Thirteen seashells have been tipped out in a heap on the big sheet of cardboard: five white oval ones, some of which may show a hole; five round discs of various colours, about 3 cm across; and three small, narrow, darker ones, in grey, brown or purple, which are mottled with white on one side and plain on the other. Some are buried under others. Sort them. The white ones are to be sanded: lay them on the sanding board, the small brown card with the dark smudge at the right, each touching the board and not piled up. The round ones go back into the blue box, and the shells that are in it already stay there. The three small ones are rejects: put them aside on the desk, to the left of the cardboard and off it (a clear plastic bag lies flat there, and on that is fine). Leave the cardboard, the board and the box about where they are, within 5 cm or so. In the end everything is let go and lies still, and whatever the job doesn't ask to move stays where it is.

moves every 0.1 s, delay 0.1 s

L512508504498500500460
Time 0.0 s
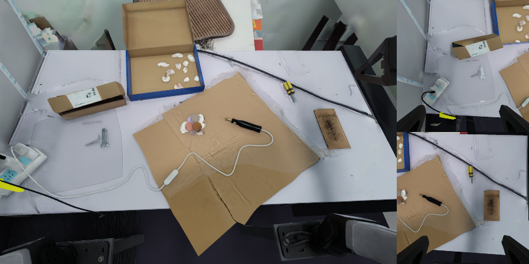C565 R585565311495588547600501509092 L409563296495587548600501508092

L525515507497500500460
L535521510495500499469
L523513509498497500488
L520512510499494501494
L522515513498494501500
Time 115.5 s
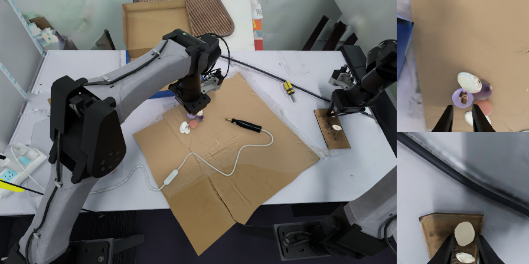C565 R620638333500600500600500508030 L499634330505600504564500423025

R499458499 L500507498
R497455495
R496452493
R496460492
R496468492 L500501498
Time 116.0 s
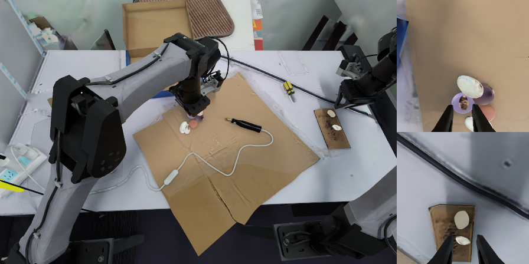C565 R621629335500600500600500508030 L499636330505600504564500423025

R495475492 L499504498
R496477493 L500507498
R497477496 L500507499
R498480498503500499500 L501506500
R499486500 L501505500
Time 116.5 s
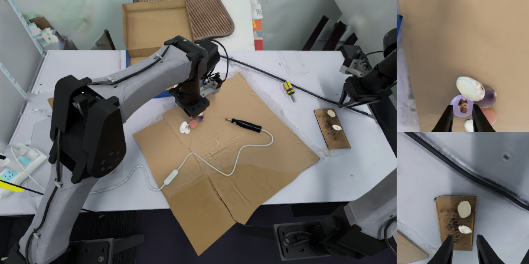C565 R620624333499600499600501508030 L499638329505600503564500423025

R499495500 L501504500
L501504500501499499495
R500503500 L501504500501499499495
R500503501 L501504500501499500495
R500503501 L501505500500499500495
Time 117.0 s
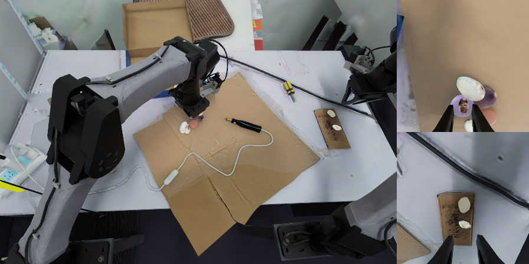C565 R620621333500600501600500508030 L499638330505600504565500424023

R500503500 L501505500500499500495
R500503500 L501505500500500500495
R500503501 L501500500500500500508
R500503500 L501495500
R500502500 L499482499
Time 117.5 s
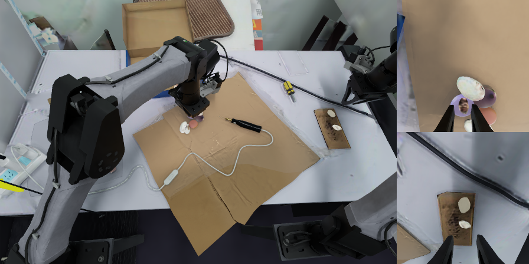C565 R620621333500600501600500508030 L499638330505600504565500424022

R500502501 L498472498
R500503500 L497465498
R500502500 L496469496
R500502500 L492471493
R500502500 L488473491
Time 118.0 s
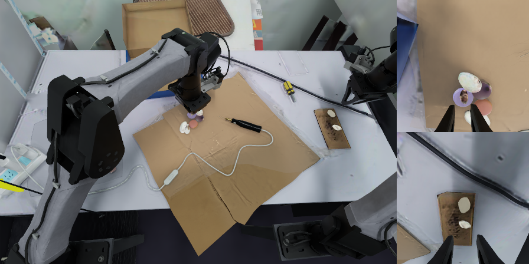C565 R620621333500600501600500508030 L499633330506600505565500424021

R500502500 L487472491
R500502500 L486470490
R500502500 L488471491
R500502500 L489473492
R500502500 L489475493
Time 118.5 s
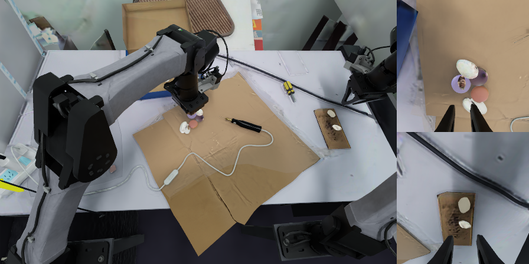C565 R620621333500600501600500508030 L497629327505600504565500424021

L488476494
L489477495
L490478497
L491480498
L492481498
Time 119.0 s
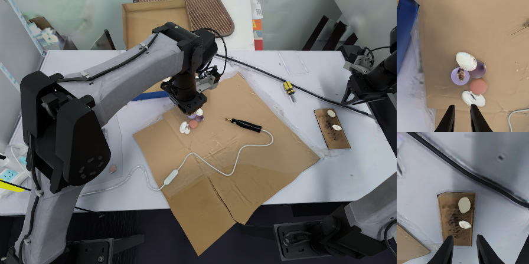C565 R620621333500600501600500508030 L496628326505600504565500424021

L492482498
L493483498
L495489498
L497497497
L499502497
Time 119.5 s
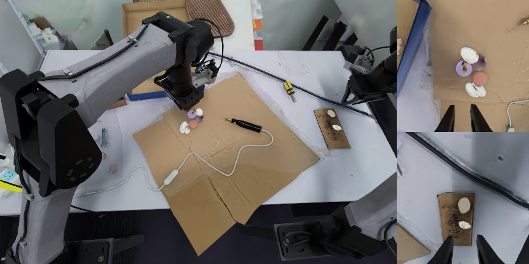C565 R620621333500600501600500508030 L494622326506600506565501424021

L500503498
L501502500
L501502500
L501502500
L501502501
L501502501
L501502501
L501502501
L501502501
hold
L501502501
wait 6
L510508506501500499514
L517513511
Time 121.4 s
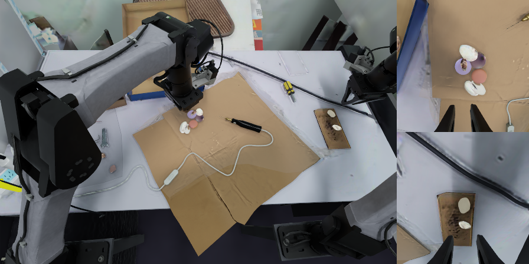C565 R620621333500600501600500508030 L494622325506600505565500424024

L521517514502500498496
L519519512501499498495
L516515506501499498495
L514512505
L511511504
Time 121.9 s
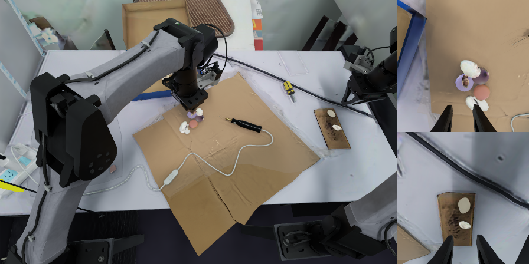C565 R620621333500600501600500508030 L498627329506600505564500423026

L509513504
L506516502
L505517500
L505518499
L505517500
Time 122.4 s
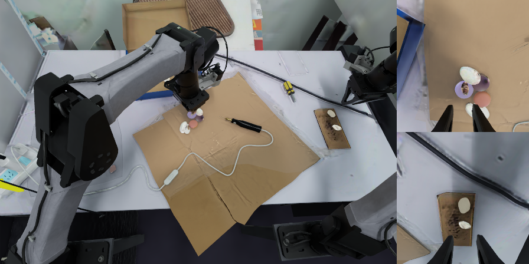C565 R620621333500600501600500508030 L499630330508599507564500423025

L505514499
L506510500
L505509500
L505508499
L505508499
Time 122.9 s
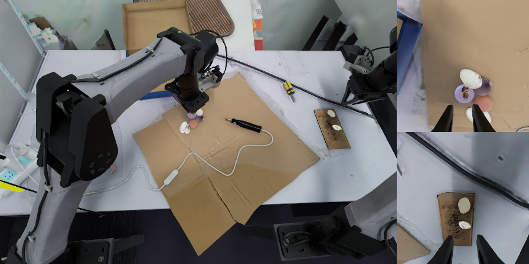C565 R620621333500600501600500508030 L499632330508599507564500423025

L504508499
L504508498
L502507498
L501505499
L500503500
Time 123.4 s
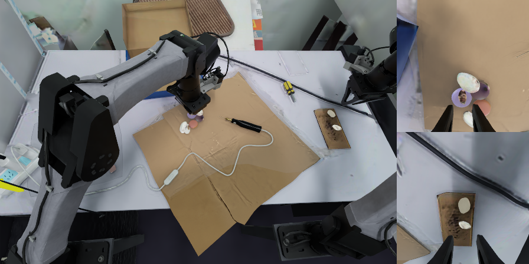C565 R620621333500600501600500508030 L500633330508599507565500424025

hold
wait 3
L499503500
L499508500
L499507500
L500503501
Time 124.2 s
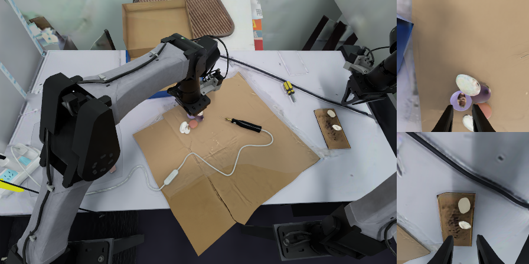C565 R620621333500600501600500508030 L500635330508599506565500424025

L501500502
L500499502
hold
hold
L500502501
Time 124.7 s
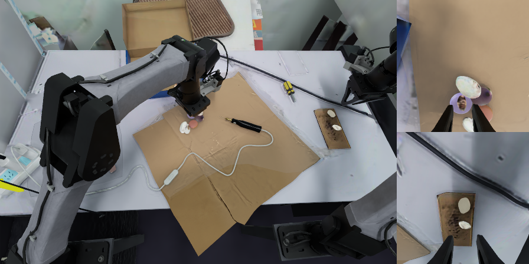C565 R620621333500600501600500508030 L500636330508599507565500424025

L500505501
L499507501
L499508500
L500506501
L500503501
L500503501500500501495
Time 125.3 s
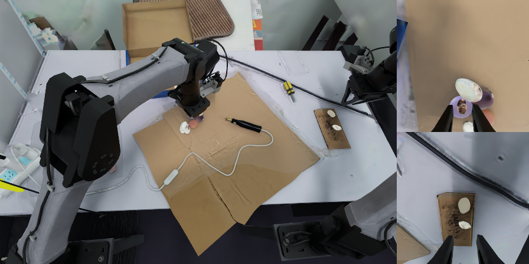C565 R620621333500600501600500508030 L500637330508599507565500424025

L499503500499500501495
L499503500499500501495
L499503500499500501495
L500503501500500500495
L500503501500500500495
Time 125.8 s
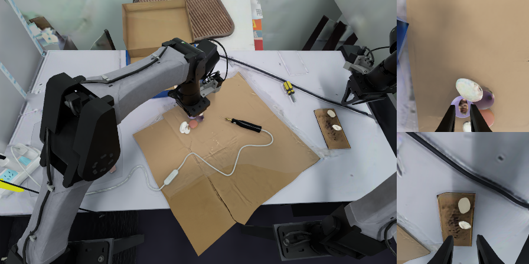C565 R620621333500600501600500508030 L500637330508599507565500424019

L499504500500500501495
L499504500500500501495
L498504500500500501495
L498504500500500501495
L498504500500500501495
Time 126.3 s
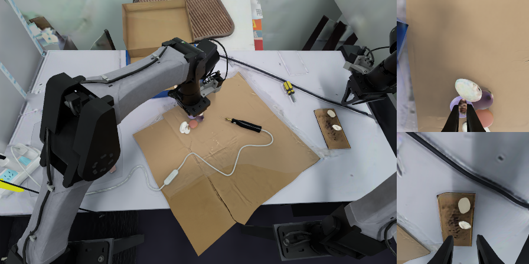C565 R620621333500600501600500508030 L500637330509599507565499424010

L498504500500500502495
L498504500500500502495
L498504500500500502495
L498499500500500501507
L498494500
L496478498
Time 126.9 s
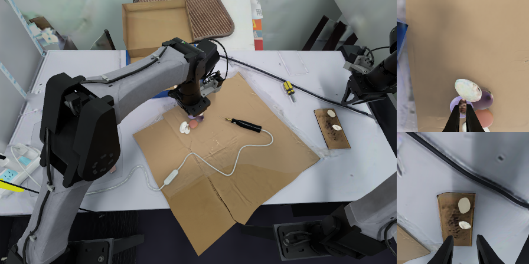C565 R620621333500600501600500508030 L500637330509599507565499424009

L494463497
L485453492
L475448486
L477454485
L483454491
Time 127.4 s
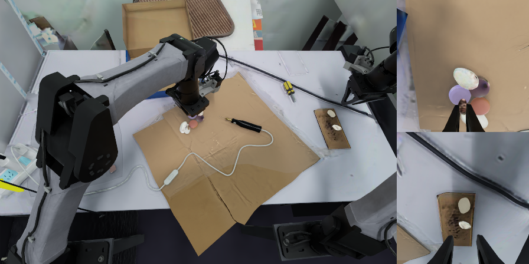C565 R620621333500600501600500508030 L498634327507600504565498424009

L491460500504501498500
L493468499503501499500
L493470499503501499500
L494470500503501499500
L495471501504501498500
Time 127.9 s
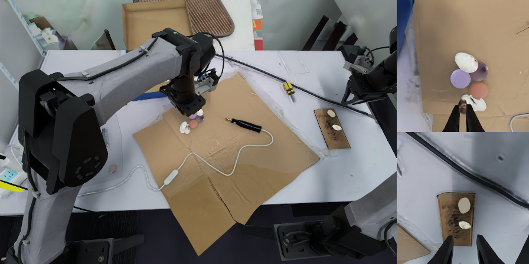C565 R620621333500600501600500508030 L496630325506600503566498424009

L497474502504501498500
L500481503503501498500
L501493501
L501502501
L500505500
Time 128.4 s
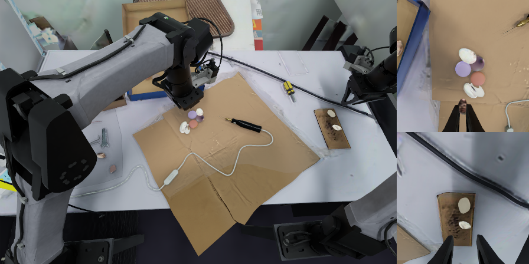C565 R620621333500600501600500508030 L495622326509599507565500424009

L500505500
L501505500
L501504500
L501504500
L501504500
L500504500
L500504500
L500504500
L500504501
L500504501
L500504501
L500504501
L500504500
R485500501500502500509 L492504495
R470500501500504500509 L484504490
R458500501500506500506 L477503486
R466493505503505499500 L484487493504500497500
R468486507506507498500 L488475498508500495500
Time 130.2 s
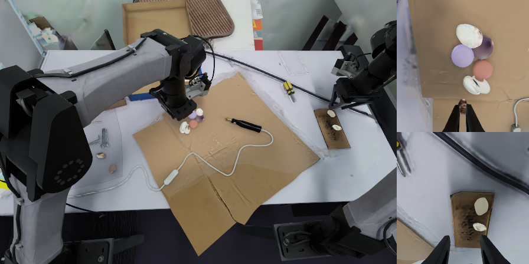C565 R611626331498600495600502507039 L488630320503600499565497424009

R468481508507508497500 L488474497509501494500
R462480507507509498500 L482480491507501496500
R469481508507507498500 L486484494506501497500
R467484506507508499500 L487485495506501496500
R466485506506509499500 L486486494506501496500
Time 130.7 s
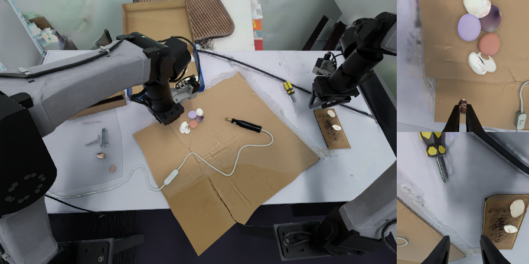C565 R596626332499600495600501502039 L481627316505600502566498425009

R460484506506510499500 L481485490506501496500
R468483507507507499500 L486483494506501496500
R467483505507508499500 L487484494506501496500
R466483505507509500500 L486486493506502496500
R460483506507510500500 L481488488505502497500
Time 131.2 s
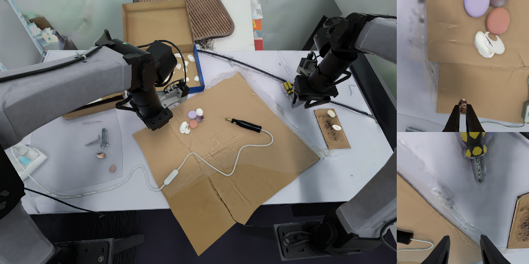C565 R583626332500600495600500495039 L474627312505600503566499425009

R467484506506507500500 L486487492505501497500
R466484506506508500500 L487486493505501496500
R464484506506509501500 L485488491505502497500
R458484507506510501500 L480489487504501497500
R466484508506508501500 L486488491504501497500
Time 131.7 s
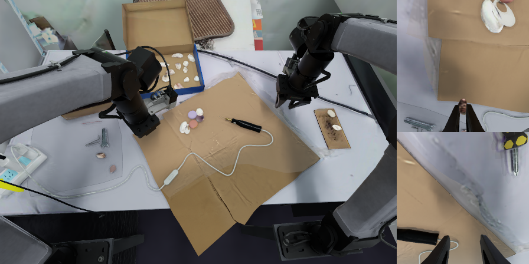C565 R569626331500600495599499488039 L466627307505600503566499425009

R465485509506508501500 L486488492505502496500
R464488509505509501500 L485490490505502496500
R458489508504510501500 L480491485504502497500
R465492506503507501500 L487490490504502497500
R465495503501507501500 L488490491505502496500
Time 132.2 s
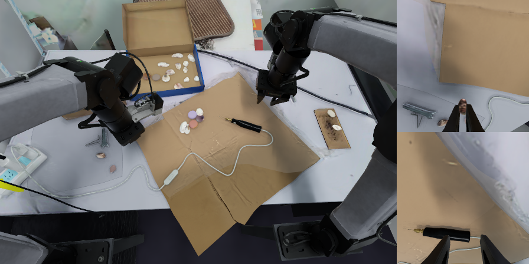C565 R553623333500600500598500481039 L458627302505600503567499425009

R465495502500509501500 L486492489504502496500
R459494504500510501500 L481493485504501497500
R467494500499507500500 L487492490504501496500
R466494497499507500500 L489493490504502496500
R466495497498508500500 L488495489504502496500
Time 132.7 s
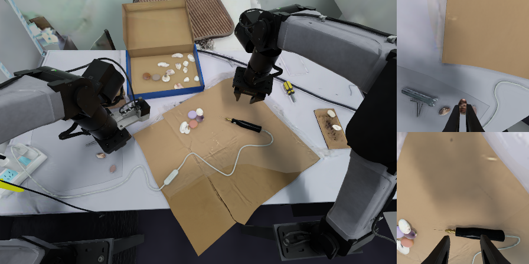C565 R538624335499600502597501475039 L450627298505600504567500426009

R459495498498509500500 L484497486503502496500
R468495497498507500500 L489495490503502496500
R468495494498508500500 L493500493504503496500
R467495494498509499500 L496507494504503496500
R460495497498509500500 L494512491504502496500
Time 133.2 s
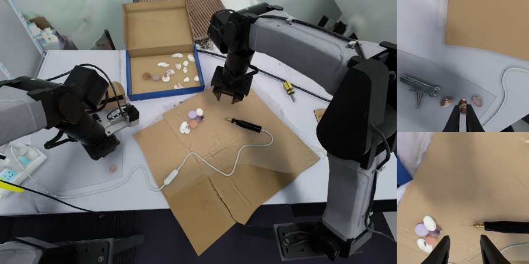C565 R524624335499600502595502469039 L444629294505600504567500426009

R469496496498507500500 L497507496504502496500
R474503492497507499500 L500504500505502496500
R480508492496507499500 L502502502506502496500
R479510495497507499500 L502504500505501496500
R481510496497506499500 L501504499504501496500
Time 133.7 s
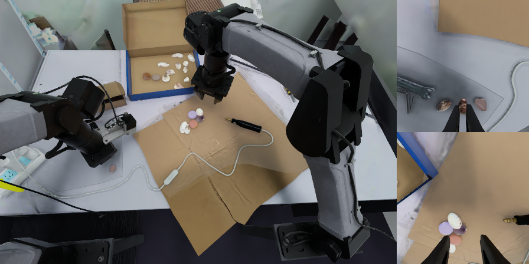C565 R512626335498600502592502462039 L441634291504600504566500425009

R484506494498505499500 L502501501504501496500
R490504494498503500500 L504501501504501496500
R496504495 L505501500504501496500
R499506497 L505502499503501496500
R499508497 L505502499503501497500
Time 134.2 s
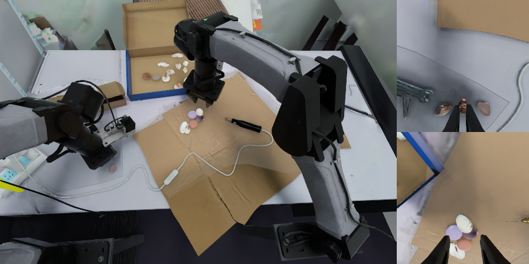C565 R507629335499600501591501458039 L440636291505600505566501425009

R499511497 L505501500503501497500
R498511499 L505502499502501497500
R497511500 L505502499502501497500
R496507501 L504502498501501497500
R496504501 L504502498501501497500
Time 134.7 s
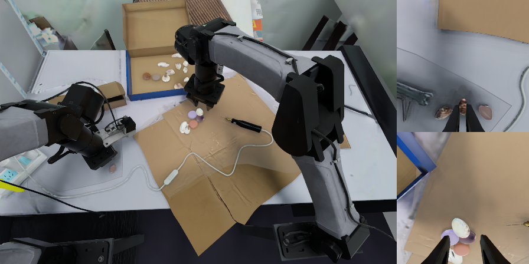C565 R508633334500600500591500458039 L440637292505600507566501425009

R496503501 L504501497501501497500
R497503500 L504501497501501497500
R497502499 L504501497500501497514
R497503499 L504501497501501497514
R498502499 L504500498501501497509
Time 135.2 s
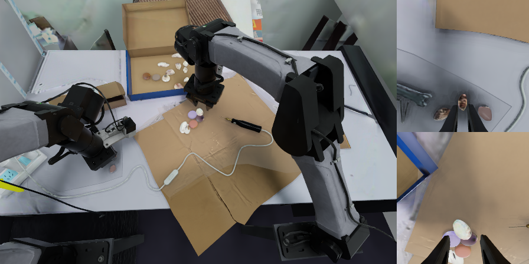C565 R507633334500600500591500458039 L440638291506600507566501425018

R498502499 L503499499
R498501499 L502497501
L501496501
L500496501
L500497501
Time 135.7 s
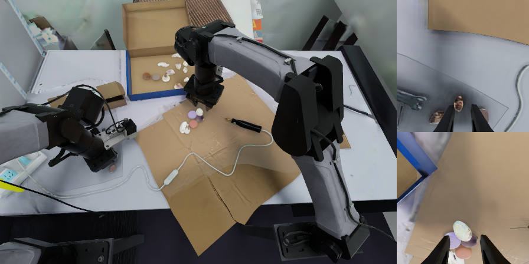C565 R507634334500600500590500457039 L441638291508599506565500424022

hold
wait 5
R499505500 L500490500
R497511500501498500500 L500479500
R497511500 L500469500
R499510500 L500462501
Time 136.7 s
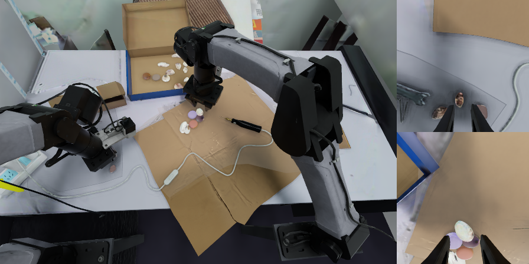C565 R506635334499600501591501458039 L441635291509599509565501424022

R500506500 L499461499
R501504501 L499463496496500501500
R502504500 L498475493495500502500
R502504500 L498485492495500502500
R502507499 L498493492496500502500
